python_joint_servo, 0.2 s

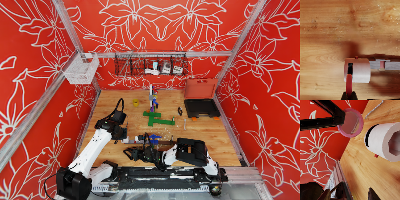R joints 79 123 50 63 5 61, 122 214 80, 29 94 -16, 44 -28 -85, 46. L joints -17 62 53 -67 -5 -16, 201 256 131, 25 2 -97, 0 -100 -2, 6. Camera -138 59 881, 65 1 -76, 0 -100 -1
right.servo_j([1.385, 2.145, 0.881, 1.097, 0.088, 1.063])
right.gripper.move(0.046)
left.servo_j([-0.289, 1.087, 0.926, -1.170, -0.092, -0.282])
left.gripper.move(0.006)

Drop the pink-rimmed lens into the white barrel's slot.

left.servo_j([-0.298, 1.073, 0.878, -1.116, -0.098, -0.278])
left.gripper.move(0.000)
